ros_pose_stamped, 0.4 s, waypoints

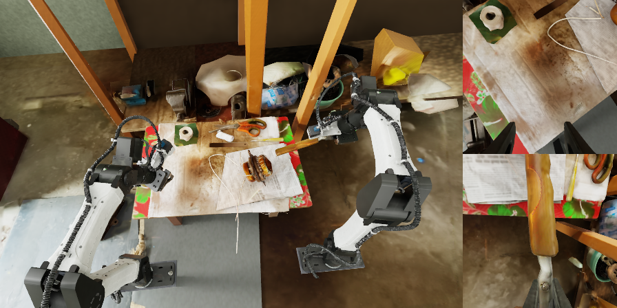R 353 -341 201, 25 21 -95, 96 10 27, 13. L 285 213 170, 40 -32 -86, -63 -78 -1, 50. Camera -85 8 904, 50 -2 -87, -9 -100 -3
right_pose: {position: {x: 0.3527, y: -0.3408, z: 0.2014}, orientation: {x: 0.650, y: 0.742, z: 0.162, w: 0.024}}
right_gripper: {position: 0.0127}
left_pose: {position: {x: 0.2852, y: 0.2128, z: 0.1697}, orientation: {x: 0.907, y: -0.324, z: 0.253, w: 0.085}}
left_gripper: {position: 0.0495}

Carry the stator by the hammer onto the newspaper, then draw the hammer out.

right_pose: {position: {x: 0.3415, y: -0.2863, z: 0.2482}, orientation: {x: 0.681, y: 0.702, z: 0.206, w: 0.028}}
right_gripper: {position: 0.0000}
left_pose: {position: {x: 0.2698, y: 0.2573, z: 0.1649}, orientation: {x: 0.944, y: -0.226, z: 0.236, w: 0.052}}
left_gripper: {position: 0.0499}
